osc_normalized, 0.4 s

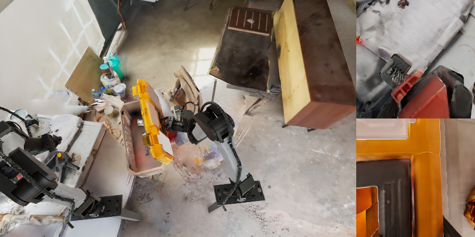R 385 19 12, 36 90 -25, 7 -29 -95, 52. L 274 519 102, 34 -1 -94, 28 -95 12, 47. Camera -113 -45 916, 50 -3 -87, -9 -100 -2

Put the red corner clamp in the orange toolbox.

[0.000, 0.000, 0.000, 0.000, 0.000, 0.000, 0.75, -0.061, -0.711, -0.034, -0.157, 0.114, -0.155, 0.11]
